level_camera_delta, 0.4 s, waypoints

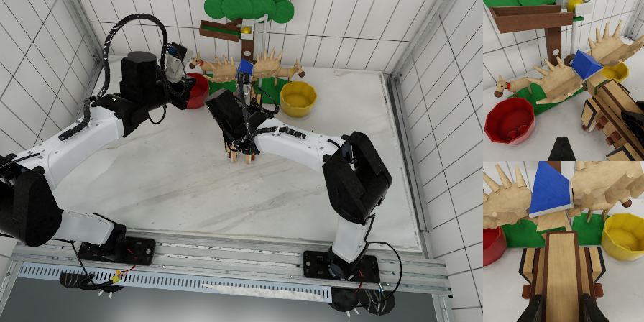R 12 662 542, 13 50 86, 99 -2 -13, 31. L -126 584 558, 54 42 73, 81 -1 -59, 0. Camera 847, 1 88 48, 100 -1 0

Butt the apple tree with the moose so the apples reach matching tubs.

R490494520500496502469 L498494494501499501500
